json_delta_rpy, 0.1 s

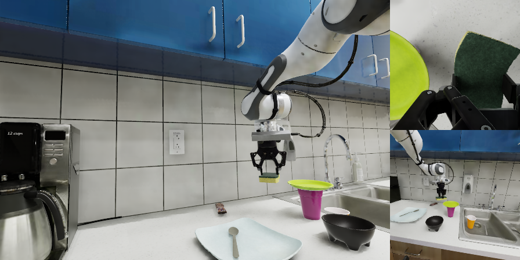R 660 -107 293, -2 -2 -100, 56 83 -3, 57. Camera 14 457 417, 93 -35 8, -35 -94 -2

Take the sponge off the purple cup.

{"arm": {"position": {"x": 1.9, "y": 2.9, "z": -14.5}, "rotation": {"roll": 0.2, "pitch": 0.0, "yaw": -2.2}, "grip": 0.21}}
